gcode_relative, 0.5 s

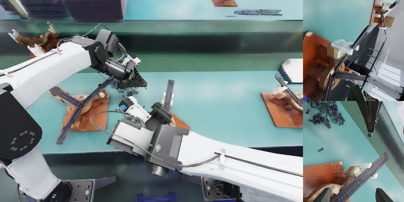R 252 -22 175, 83 -8 -55, 39 -63 68, 59. L 358 10 186, -18 -86 -48, 6 -50 86, 2. Camera 69 -1 586, 47 -3 -88, -3 -100 2

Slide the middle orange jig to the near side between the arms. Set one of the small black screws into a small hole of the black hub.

T1 G91 G1 X24.2 Y22.6 Z5.3 A-3.4 B-14.6 C2.9 S60.1
T2 G91 G1 X0.0 Y0.0 Z0.0 A0.0 B0.0 C0.0 S0.0
